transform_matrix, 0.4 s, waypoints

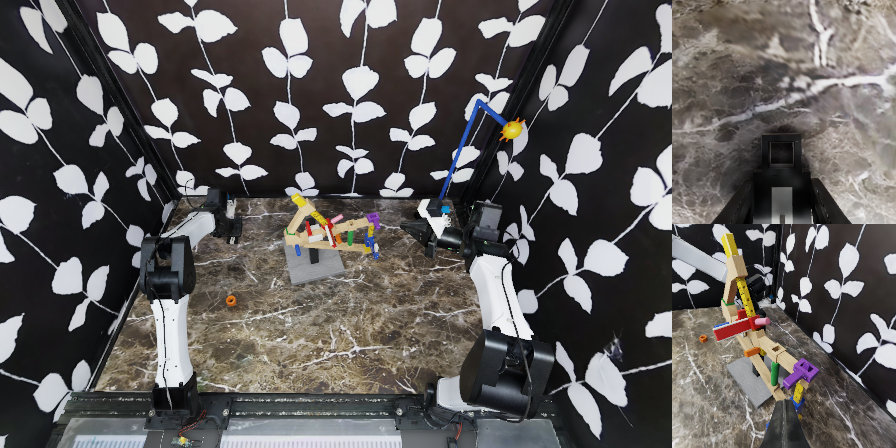R 366 -230 297, 48 86 -19, 88 -46 12, 0. L 569 316 17, 48 0 -88, 0 -100 0, 39. Camera -118 -48 892, 64 -1 -77, 0 -100 1
right matrix: -0.014 0.878 0.478 0.366 0.227 -0.462 0.857 -0.230 0.974 0.121 -0.192 0.297; gripper: 0.000
left matrix: 0.877 -0.003 0.481 0.569 -0.004 -1.000 0.001 0.316 0.481 -0.003 -0.877 0.017; gripper: 0.039

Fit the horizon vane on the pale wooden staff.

right matrix: -0.015 0.879 0.477 0.366 0.226 -0.462 0.857 -0.229 0.974 0.121 -0.192 0.297
left matrix: 0.885 -0.003 0.465 0.564 0.005 -1.000 -0.015 0.312 0.465 0.016 -0.885 0.034; gripper: 0.000
